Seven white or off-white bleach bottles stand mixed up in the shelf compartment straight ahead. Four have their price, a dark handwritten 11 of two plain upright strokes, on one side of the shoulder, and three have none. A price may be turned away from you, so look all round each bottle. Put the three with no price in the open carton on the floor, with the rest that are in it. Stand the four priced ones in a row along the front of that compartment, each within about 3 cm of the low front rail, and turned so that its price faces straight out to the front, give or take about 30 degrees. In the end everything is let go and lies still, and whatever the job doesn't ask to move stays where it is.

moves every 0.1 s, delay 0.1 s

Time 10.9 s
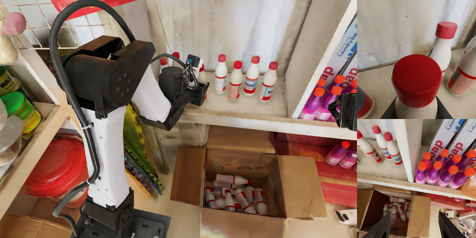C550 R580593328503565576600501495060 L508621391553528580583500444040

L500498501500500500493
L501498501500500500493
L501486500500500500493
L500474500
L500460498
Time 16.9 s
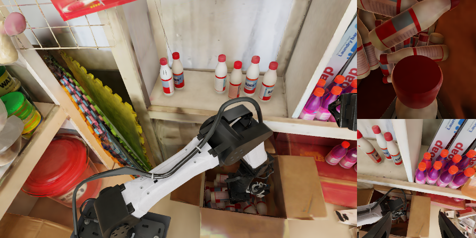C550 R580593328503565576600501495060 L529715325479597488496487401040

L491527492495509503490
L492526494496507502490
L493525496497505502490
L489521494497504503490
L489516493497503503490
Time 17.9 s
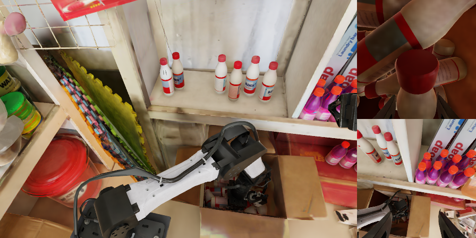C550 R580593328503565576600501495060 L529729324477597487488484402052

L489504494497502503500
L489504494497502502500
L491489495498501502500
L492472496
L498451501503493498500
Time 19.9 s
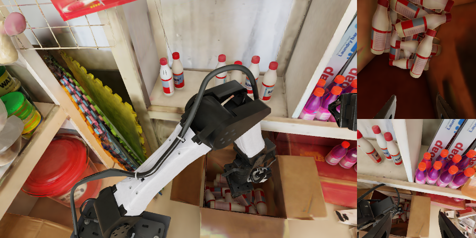C550 R580593328503565576600501495060 L529693326491599495519497402052

hold
hold
L502482502502495497500
L503465504504489494500
L504452507505482491500
L505449510506479489500
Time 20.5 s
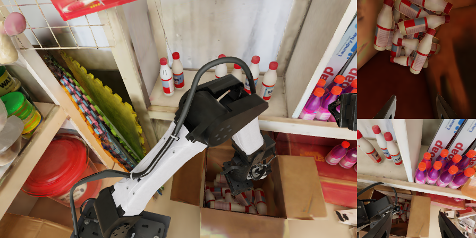C550 R580593328503565576600501495060 L528689325492600496522498403052

L497460508506477489500
L490471505505476490500
L484480503505476491500
L482483504505475491500
L482483505506475492500
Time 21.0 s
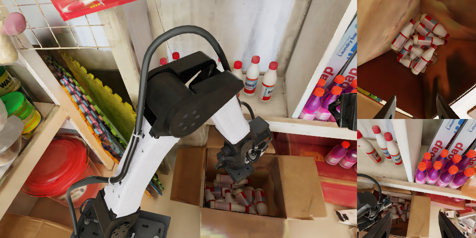C550 R580593328503565576600501495060 L528670330512599508551501414052

L481483507507475493500
L481483508509475493500
L480483509510475494500
L479483509510475495500
L480482510511474495500
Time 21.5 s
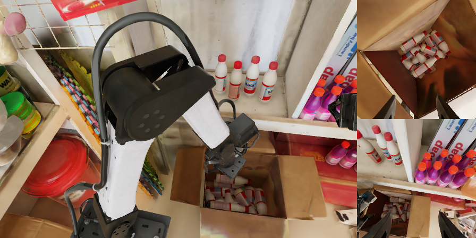C550 R580593328503565576600501495060 L522661332520595523574500433052

L480482511512474495496
L480482511513474496500
L478479514513474497500
L479476516514475497500
L477468526515475498500
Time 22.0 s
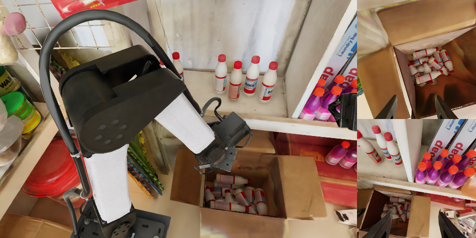C550 R580593328503565576600501495060 L515651336518588543592501460049

L474464532515475500500
L473459539515475500500
L475453548517475500500
L479448552518476499500
L479446553518476500500
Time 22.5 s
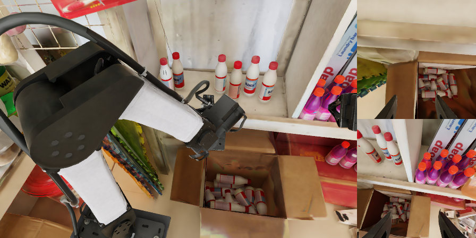C550 R580593328503565576600501495060 L506637348504580560599503490049

L477448551518476502495
L477449550518476502495
L476452548518476503500
L475455546517476505500
L474461545516476507500
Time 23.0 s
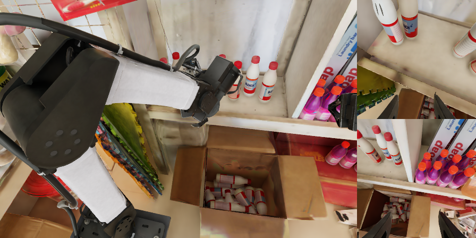C550 R580593328503565576600501495060 L498617367484566573598501521045

L474467544515475508500
L473470542514476509500
L474469541514476509500
L478473535512480509500
L482479529510483508500
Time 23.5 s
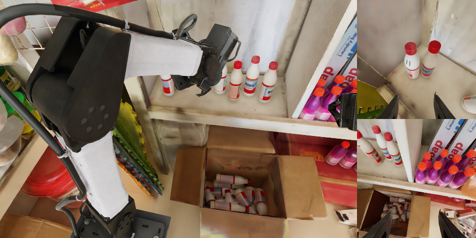C550 R580593328503565576600501495060 L488602384458552575588501548045

L489489517506489507500
L494497510504493505500
L498502506502496504500
L499503505501497504500
L500504505501498504500
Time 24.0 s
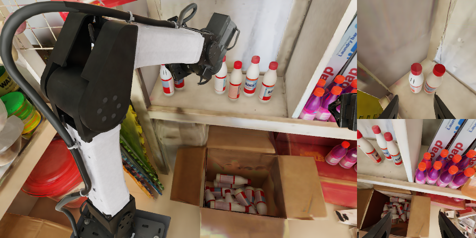C550 R580593328503565576600501495060 L485597388449545573582499557045

L500504506500498504500
L500504504500498503500
L500501503
hold
hold
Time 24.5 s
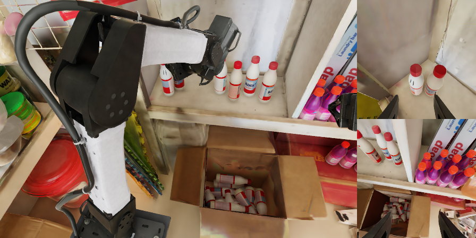C550 R580593328503565576600501495060 L485598389447544572581502559045

hold
hold
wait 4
L492509510500501500493
L484516520500501500493
L483519515496501502500
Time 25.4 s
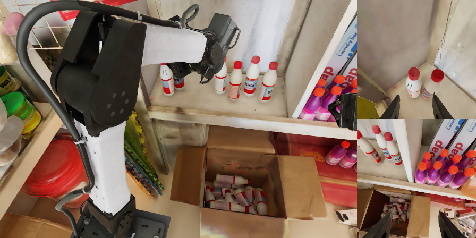C550 R580593328503565576600501495060 L484597393446541574580496560040

L483529511491503505500
L486530514492504504500
L486529515493505503500
L485528512492504504500
L491524507492505504500
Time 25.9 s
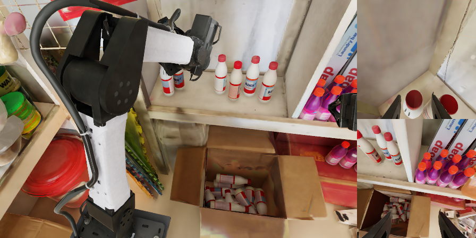C550 R580593328503565576600501495060 L476602402444540573578496562038

L496520504493505503500
L499516500494505502500
L500515498494504502500
L501514496495504501500
L501513496495503501500
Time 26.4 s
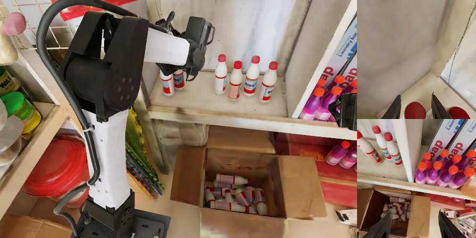C550 R580593328503565576600501495060 L474604404445541573579498561038

L501513496495503501493
L501513496495503501493
L500511496496503501486
L500507497497502501486
L501503499499501500486
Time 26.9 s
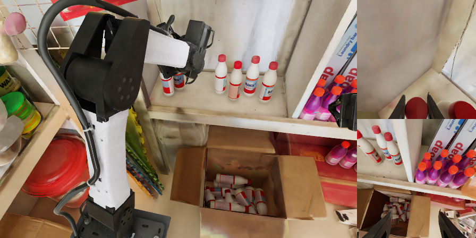C550 R580593328503565576600501495060 L474607403446543572580501559026

L500502499499501500486
L500502499499501500493
L500502499499500500493
L500496499499500500493
L500489499
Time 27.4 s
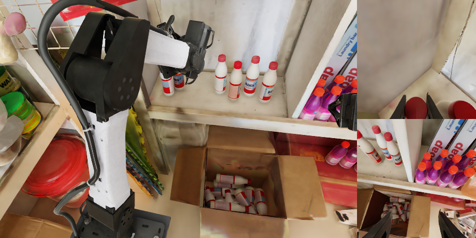C550 R580593328503565576600501495060 L474607403446543573581501559024

L499483499500501499490
L499479500501503499490
L495480497502507499490
L492483494502512500490
L493485486502514500490
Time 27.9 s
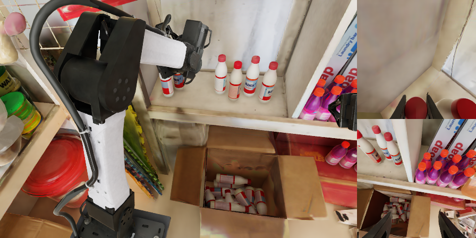C550 R580593328503565576600501495060 L473607402450545574583502555024

L496486481501515501490
L500486485501511502490
L502486487501508502490
L503486488503505501490
L502486486503503500490
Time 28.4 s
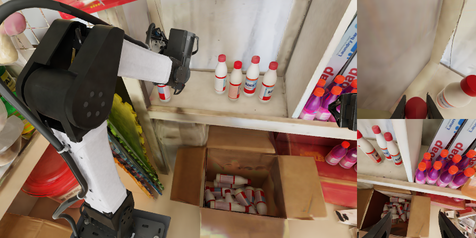C550 R580593328503565576600501495060 L471607396461546580591503542024

L502486487503502500490
L503486489503502500490
L505486493503502500490
L506486493504502500490
L506486492504502499490
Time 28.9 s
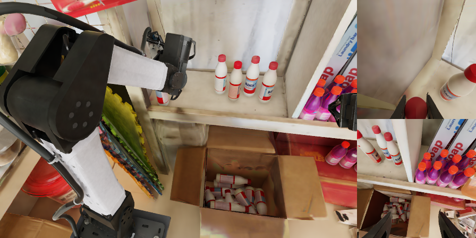C550 R580593328503565576600501495060 L470607392463546581591503540024

L506486491504502499490
L506486492503502499490
L506486495503501499490
L506486498504501499490
L506486499504501499490
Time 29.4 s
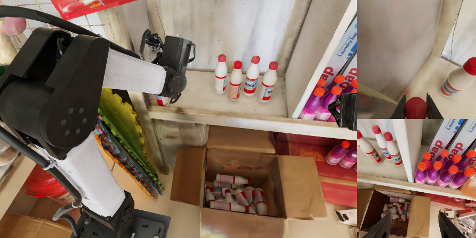C550 R580593328503565576600501495060 L470607389464546581592503539024

L505486499504501499490
L505486499504501499490
L504487500504500499490
L503488501503500499490
L501491501
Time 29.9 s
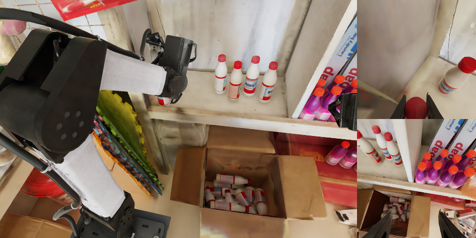C550 R580593328503565576600501495060 L472606388466545582593502538024

L499493502
L499495502
L499496502
L500496502
L500496502
L499496502
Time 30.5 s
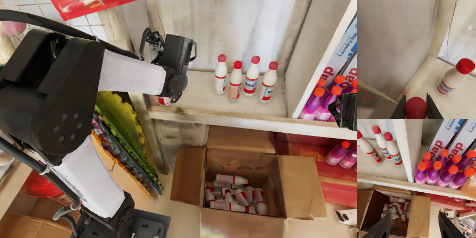C550 R580593328503565576600501495060 L472605388466545583593502537024

L500496502
L500496502
L500497502
hold
hold
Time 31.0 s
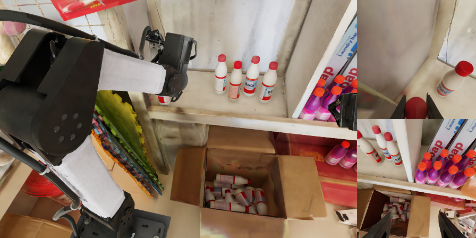C550 R580593328503565576600501495060 L472604389465544583593501538024

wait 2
L500505500
L500509500
L500512500
L499516498
L498519497497500502490
L498522496496500502490
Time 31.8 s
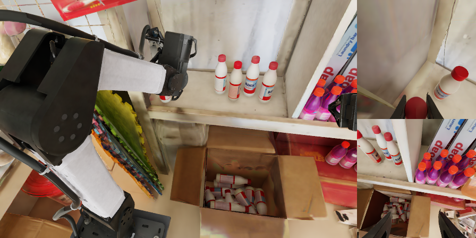C550 R580593328503565576600501495060 L473602390466541584592498538024

L497523495495500503490
L497524494495500503490
L497523494495500503490
L497523494495500503490
L497524494495500503490
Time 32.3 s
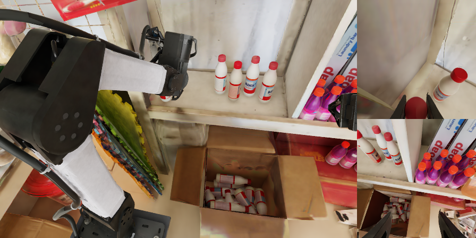C550 R580593328503565576600501495060 L473602390466541585592497538024

L497524494495500503490
L498519495495500502490
L500509497
L500503499499500500514
L500502499499500500505
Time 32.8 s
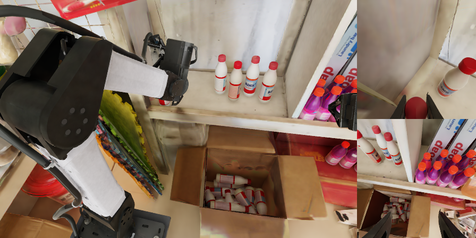C550 R580593328503565576600501495060 L472607389465543583592501539024

L500502499
L500502499
L500502499
hold
hold
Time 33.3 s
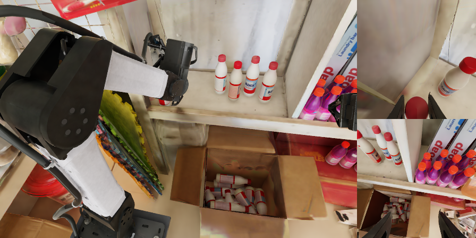C550 R580593328503565576600501495060 L472607389465543583592501539029

L501501500500500500520
L501501500500500500520
L501501500500500500510
hold
hold
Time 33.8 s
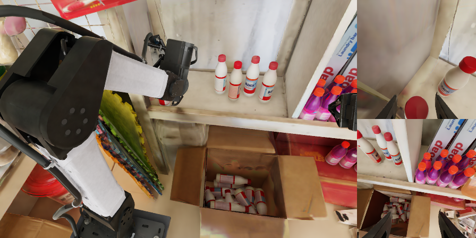C550 R580593328503565576600501495060 L472608389465544583592502539048

hold
L503497493
L505492487
L509487478
L510476475504499498500
L514475481507498497500
L517481489509497497500
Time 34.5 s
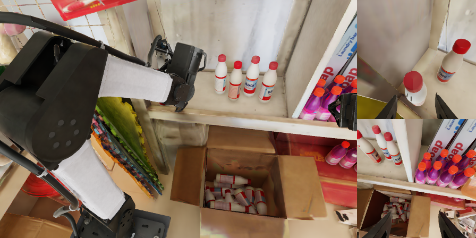C550 R580593328503565576600501495060 L476607381465546582593506536048

L519497504509495499505
L520507516510494501505
L517510521508494502500
L516506524508495501500
L515499525510496500500
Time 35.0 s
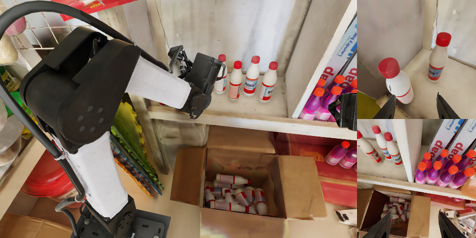C550 R580593328503565576600501495060 L484612383462539584592505539052

L514499524509496500500
L512501519506497502500
L511498517505498502500
L509495516505499501500
L508494514505499501500
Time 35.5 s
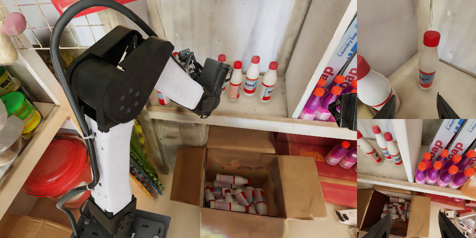C550 R580593328503565576600501495060 L489617390458532585590503543052

L507494513504499501500
L507495512503499501500
L508495513503499501500
L508494513504500500500
L507493511504500500500
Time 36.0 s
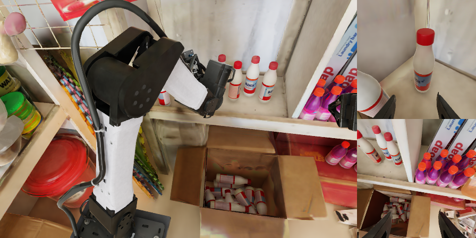C550 R580593328503565576600501495060 L490619393457529585590503544052

L505492508
L505491507
L505490507
L505490507
L505491507
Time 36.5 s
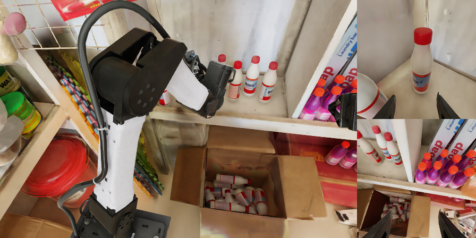C550 R580593328503565576600501495060 L491619393457528586590503544052

L504493506
L502497503
hold
hold
hold
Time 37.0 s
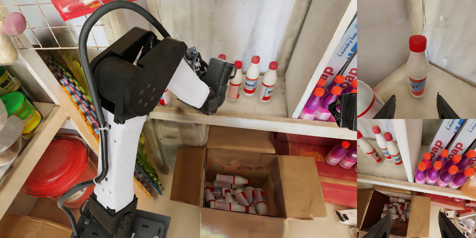C550 R580593328503565576600501495060 L492617395457527586590502544052

L494501513
L488503526
L485507532
L482510532497501501500
L486510527497502501500
L490509523498503500500
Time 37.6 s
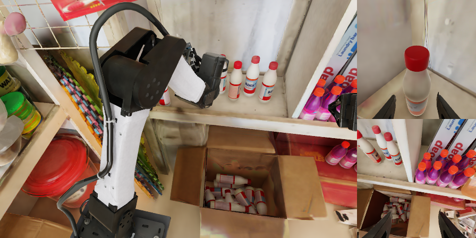C550 R580593328503565576600501495060 L488618404455525586589501546052

L493507518498503499500
L494507514498503499500
L496504509498503499500
L497504506
L498503504
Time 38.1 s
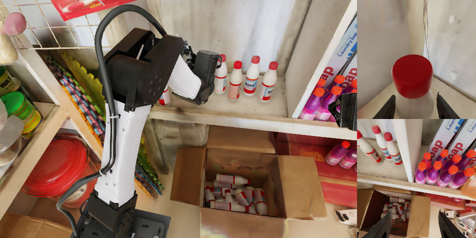C550 R580593328503565576600501495060 L486620409456526586589502545052

L498503504
L498502504499501499493
L498502504499501499493
L497502503499501499486
L498503501499501500486
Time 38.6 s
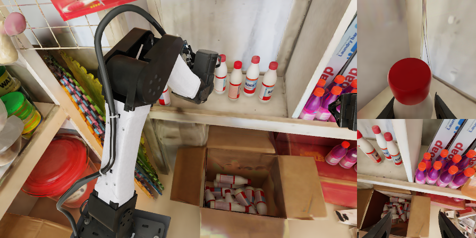C550 R580593328503565576600501495060 L486620410457526586590502544044

L500503500499501500486
L500503499499501500486
L500502499499500500493
L499502499499500500493
L499490499500500500493
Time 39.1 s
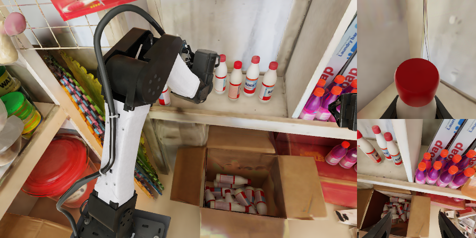C550 R580593328503565576600501495060 L485620411457527586590501544041

L500478499
L499466499
L500454499
L501444502505499498490
L501435504508499496490
